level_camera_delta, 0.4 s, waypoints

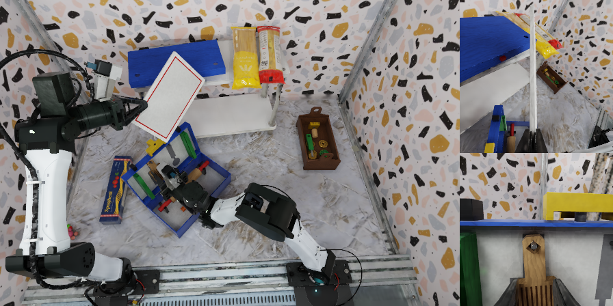R -238 797 430, -75 -6 66, 66 -1 75, 34. L -218 510 461, 75 33 58, 66 -39 -64, 5. Camera 949, 0 85 53, 100 0 0

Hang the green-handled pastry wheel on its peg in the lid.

R552499486489503497501 L500500500500500500495
